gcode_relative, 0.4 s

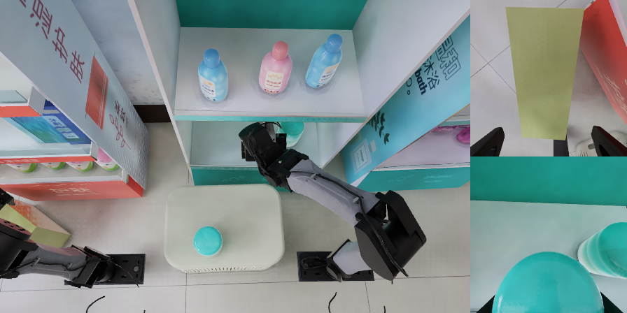R 349 -114 114, 69 1 -72, 3 -100 2, 74. L 134 597 85, -3 3 -100, 84 -54 -4, 91. Camera -11 -11 955, 34 -3 -94, -1 -100 3

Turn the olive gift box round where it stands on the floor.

T1 G91 G1 X0.0 Y0.0 Z0.0 A0.0 B0.0 C0.0 S57.9
T2 G91 G1 X0.2 Y12.2 Z-2.3 A-0.9 B0.2 C-0.2 S92.0
